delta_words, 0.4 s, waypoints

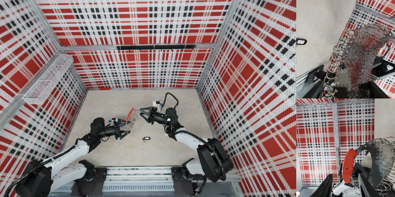R -49 624 410, -94 -3 34, -5 100 -5, 44. L -137 707 352, 90 25 34, 8 -89 44, 71. Camera 894, -1 77 64, 100 2 0

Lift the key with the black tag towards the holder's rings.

R left 1 down 60 near 5 tipaway 12 ccw 3 tipright 17 open 1 L right 9 up 17 away 1 tipaway 14 ccw 7 tipleft 2 close 32
